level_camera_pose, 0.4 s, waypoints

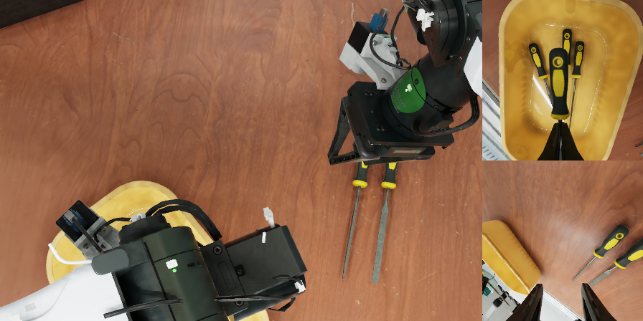R 118 657 200, -42 88 -21, 88 45 13, 41. L -84 644 49, -18 98 10, 67 5 74, 3. Camera 756, 0 96 28, 100 0 0
R529664300458588479588545513041 L479661262482598510567505574003

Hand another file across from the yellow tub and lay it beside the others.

R514657293453585476584551517042 L478660262498597523579488559000
